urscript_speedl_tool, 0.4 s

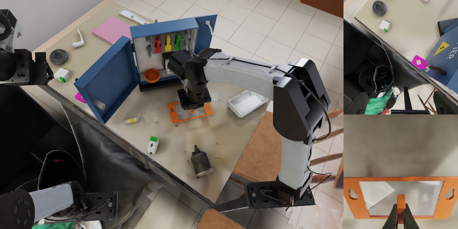R 83 648 371, -1 100 4, 97 0 25, 10. L -325 389 305, -5 89 46, 100 1 8, 92. Camera 693, 2 88 47, 100 -2 0

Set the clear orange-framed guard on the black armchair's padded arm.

speedl(in_tool([0.001, 0.000, 0.024, 0.00, 0.01, 0.00]), a=5) # right
rq_move(255) # right
speedl(in_tool([0.000, 0.000, 0.000, 0.00, 0.00, 0.00]), a=5) # left
rq_move(0) # left
